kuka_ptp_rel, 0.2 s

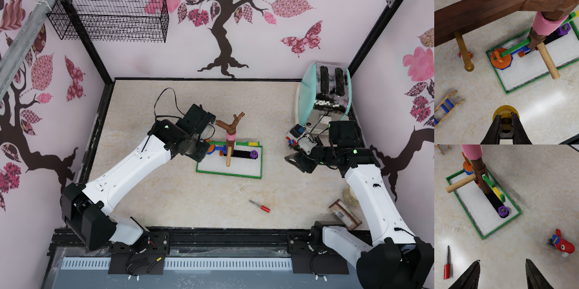R joints 1 62 50 -48 -31 -40, 258 -213 179, 43 52 -74, 76 -65 -1, 51. L joints -39 84 77 -60 -6 -3, 271 103 195, 39 -16 -91, -54 -84 -8, 13. Camera -120 42 918, 49 0 -87, 0 -100 0

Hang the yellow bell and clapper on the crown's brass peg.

R: GRIP(51.6)
L: PTP_REL {A1 -1.48, A2 0.81, A3 1.45, A4 0.97, A5 -3.44, A6 -7.33}
L: GRIP(0.0)
